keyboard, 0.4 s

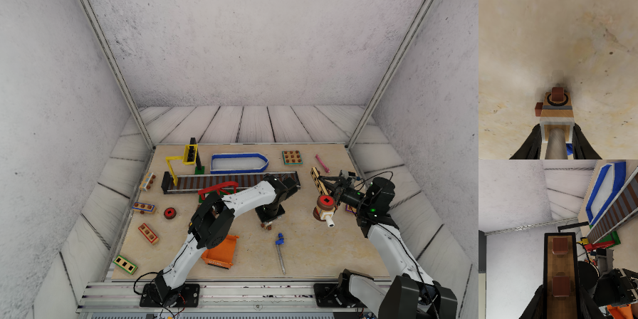R 285 623 436, -75 11 65, 1 99 -16, 31. L 112 829 386, 0 100 0, 91 0 40, 30. Camera 880, -1 75 66, 100 1 0

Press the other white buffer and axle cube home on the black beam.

R> x31 L> r14 x30
